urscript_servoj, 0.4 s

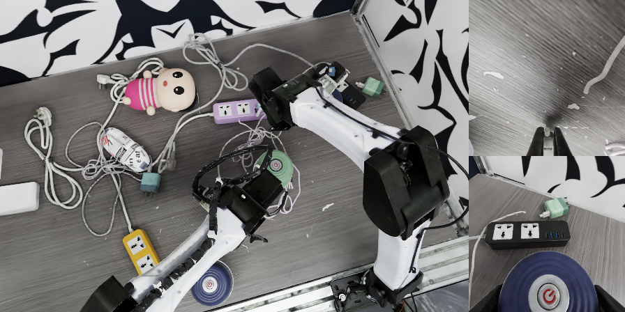R joints 18 123 92 -58 56 82, 434 -315 101, 27 -78 -57, -92 -38 9, 82. L joints -58 122 91 -60 0 -94, 207 -29 25, -2 3 -100, 59 -81 -4, 10. Camera 147 -4 772, 30 -9 -95, -26 -96 1
servoj([0.3172, 2.1388, 1.6114, -1.0202, 0.9763, 1.4320]) # right
rq_move(22) # right
servoj([-1.0182, 2.1361, 1.5870, -1.0415, 0.0074, -1.6381]) # left
rq_move(226) # left

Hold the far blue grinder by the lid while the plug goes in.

servoj([0.3991, 1.7463, 1.1966, -0.7090, 0.9746, 1.1663]) # right
rq_move(137) # right
servoj([-0.9680, 2.0007, 1.7022, -1.2664, 0.0007, -1.5298]) # left
rq_move(255) # left
